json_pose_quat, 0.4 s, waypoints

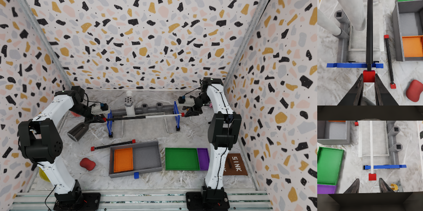R 413 -227 169, 0 57 -82, 99 10 7, 45. L 376 237 150, 11 -56 -82, -99 -10 -6, 22. Camera -128 -58 873, 64 -2 -77, -1 -100 1
{"right": {"position": [0.413, -0.227, 0.169], "rotation": [0.200, -0.632, -0.714, -0.224], "gripper": 0.045}, "left": {"position": [0.376, 0.237, 0.150], "rotation": [0.176, 0.704, -0.645, 0.239], "gripper": 0.022}}

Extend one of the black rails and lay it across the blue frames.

{"right": {"position": [0.412, -0.227, 0.169], "rotation": [0.201, -0.631, -0.715, -0.224], "gripper": 0.046}, "left": {"position": [0.377, 0.238, 0.150], "rotation": [0.173, 0.703, -0.645, 0.242], "gripper": 0.037}}
